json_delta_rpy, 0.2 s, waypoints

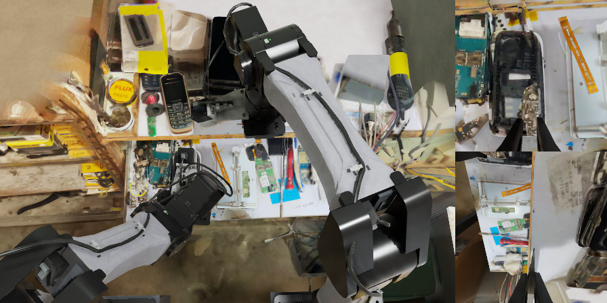R 332 -86 197, 4 -1 -100, 100 6 4, 8. L 236 51 33, 47 -5 -88, -7 -100 1, 17. Camera 58 -25 877, 31 -1 -95, -2 -100 0

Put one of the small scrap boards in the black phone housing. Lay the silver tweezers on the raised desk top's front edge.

{"right": {"position": {"x": 36.9, "y": 21.1, "z": -1.4}, "rotation": {"roll": 0.6, "pitch": 0.9, "yaw": -1.5}, "grip": 0.03}, "left": {"position": {"x": 8.8, "y": -4.1, "z": 7.4}, "rotation": {"roll": -0.4, "pitch": -2.9, "yaw": 0.6}, "grip": 0.12}}
